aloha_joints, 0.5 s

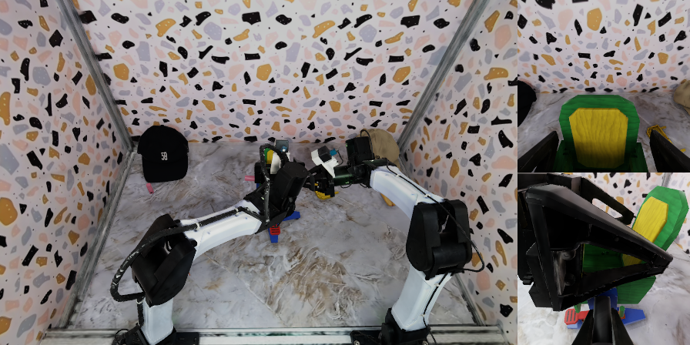R joints 9 108 83 -31 -72 -52, 387 -82 216, 3 97 -26, 100 -4 -3, 13. L joints -50 106 81 5 -48 -16, 423 -9 263, 98 0 -22, 0 -100 2, 89. Camera -139 70 867, 65 -3 -76, -2 -100 3
[-0.867, 1.854, 1.416, 0.090, -0.843, -0.273, 0.97, 0.163, 1.887, 1.447, -0.545, -1.257, -0.906, 0.14]

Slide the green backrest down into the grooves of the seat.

[-0.877, 1.727, 1.347, -0.005, -0.837, -0.345, 0.97, 0.162, 1.878, 1.437, -0.538, -1.247, -0.933, 0.00]
